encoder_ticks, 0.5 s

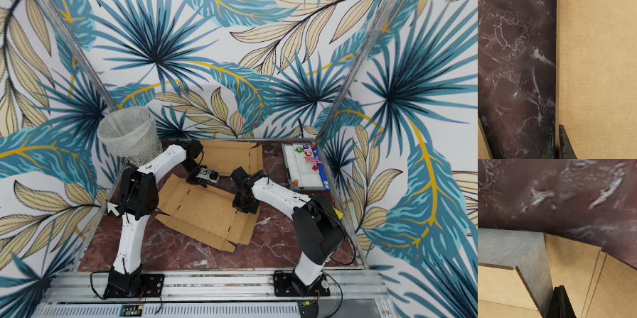R joints 35 102 70 -51 -6 57, 267 -91 50, 2 16 -99, -37 -92 -16, 0. L joints -20 135 118 -76 25 91, 392 88 51, -22 -37 -90, -93 37 7, 3. Camera -38 -64 798, 62 -1 -78, -1 -100 1
2450,3208,2845,1467,1979,2697,0,1818,3583,3388,1178,2329,3085,3

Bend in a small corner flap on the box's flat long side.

2527,3099,2862,1370,2002,2773,0,1818,3583,3388,1178,2329,3085,0
